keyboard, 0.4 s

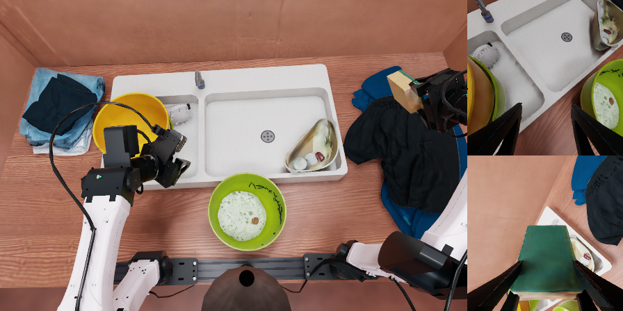R 374 518 347, -18 68 71, 50 69 -53, 55. L -165 664 262, 43 76 48, 80 -7 -60, 51. Camera 887, -3 93 38, 100 4 0

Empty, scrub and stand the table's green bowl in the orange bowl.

R> x40 L> d38 f20 s19 e5
